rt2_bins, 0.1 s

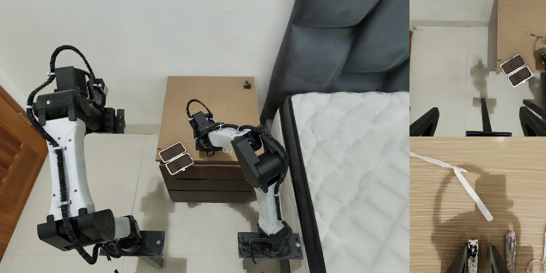R 391 -25 496, 45 -2 -89, 1 -100 3, 27. L 270 280 792, 47 2 -88, 3 -100 0, 94. Camera -157 -20 1374, 56 1 -83, 2 -100 0

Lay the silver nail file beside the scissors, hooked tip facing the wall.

0 129 127 129 127 132 134 180 128 128 128 128 128 128 0
